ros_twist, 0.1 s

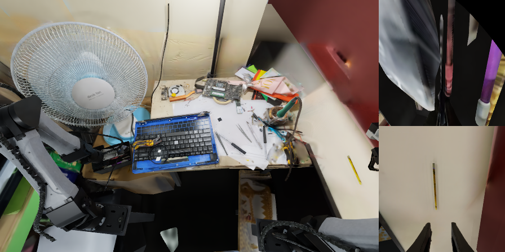R 211 -565 83, 1 -20 -98, 4 -98 20, 27. L 247 458 -182, 22 9 -97, -89 -39 -23, 8. Camera 27 -15 590, 50 8 -86, 9 -100 -4

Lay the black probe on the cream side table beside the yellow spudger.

right_twist: {linear: {x: 0.006, y: -0.009, z: 0.000}, angular: {x: 0.00, y: 0.00, z: 0.00}}
right_gripper: {position: 0.028}
left_twist: {linear: {x: -0.045, y: -0.027, z: 0.124}, angular: {x: -0.03, y: 0.05, z: 0.04}}
left_gripper: {position: 0.004}
